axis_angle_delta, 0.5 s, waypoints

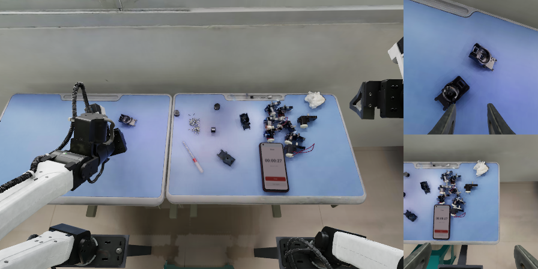R 275 -360 300, 47 -2 -88, -1 -100 1, 94. L 312 271 60, 66 4 -75, 23 -96 15, 36. Camera 2 -1 703, 45 1 -89, 1 -100 0

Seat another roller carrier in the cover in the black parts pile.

right position: 0.0 0.0 0.0
left position: 10.4 -16.2 0.5; rotation: 0.09 0.25 0.96 34.6; gripper: 3.7
